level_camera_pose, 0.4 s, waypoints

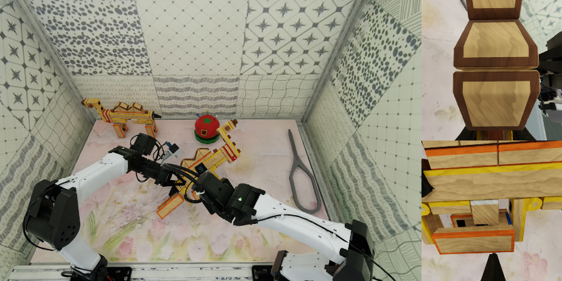R 8 678 337, -19 76 63, 82 -24 53, 0. L -103 691 376, 90 38 -21, 17 -75 -64, 31. Camera 869, 0 77 63, 100 0 0
R502670334481576563582476553000 L474673344590538479517425436031

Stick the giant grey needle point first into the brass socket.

R508646362482576563580475554000 L474673344590538479517424437000
